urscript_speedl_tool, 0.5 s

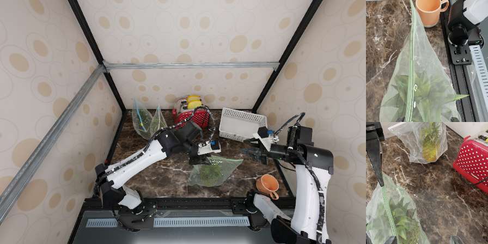R 273 524 301, -76 46 46, 51 0 86, 45. L 117 592 272, 73 68 -9, -11 -2 -99, 36. Camera 886, 0 77 64, 100 0 0

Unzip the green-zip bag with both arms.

speedl(in_tool([0.000, 0.001, 0.000, 0.00, 0.00, 0.00]), a=5) # right
rq_move(131) # right
speedl(in_tool([-0.003, -0.001, 0.037, 0.00, 0.01, 0.01]), a=5) # left
rq_move(160) # left
